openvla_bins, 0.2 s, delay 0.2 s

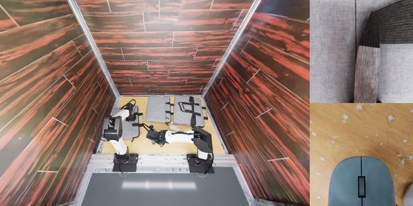R 1 316 824, -20 29 94, 87 -39 31, 57. L -241 180 969, -2 45 89, 99 -14 9, 17. Camera 907, -1 -63 -78

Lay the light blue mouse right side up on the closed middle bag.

135 97 151 129 133 135 120 128 128 128 127 128 128 0
